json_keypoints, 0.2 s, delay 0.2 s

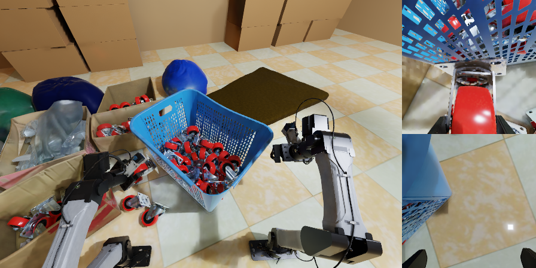R 279 -350 297, 46 2 -89, 1 -100 -2, 92. L 270 260 234, 65 -37 -66, -69 -65 -32, 48. Camera -90 13 833, 68 -4 -73, -4 -100 1
{"right": {"points": [223.5, -353.0, 403.6, 278.6, -294.5, 298.4, 279.7, -406.5, 296.3]}, "left": {"points": [191.4, 304.2, 313.8, 246.0, 238.1, 223.2, 293.1, 282.0, 245.0]}}

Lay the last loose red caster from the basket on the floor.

{"right": {"points": [223.5, -353.0, 403.8, 278.6, -294.4, 298.5, 279.9, -406.6, 296.5]}, "left": {"points": [225.3, 294.3, 247.6, 288.6, 246.1, 156.8, 306.5, 262.8, 164.0]}}
